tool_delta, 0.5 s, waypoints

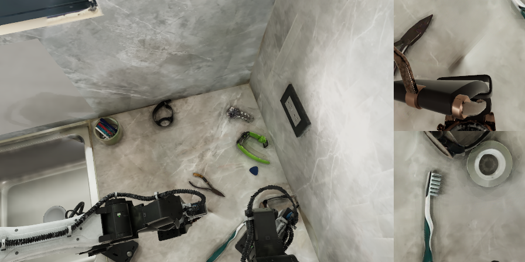R 154 746 -1, 14 97 20, 76 3 -65, 37. L -31 794 69, 56 82 12, 21 0 -98, 48. Camera 864, 0 93 38, 100 0 0

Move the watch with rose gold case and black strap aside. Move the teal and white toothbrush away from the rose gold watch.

R507518481497498491501 L462495538509495490495
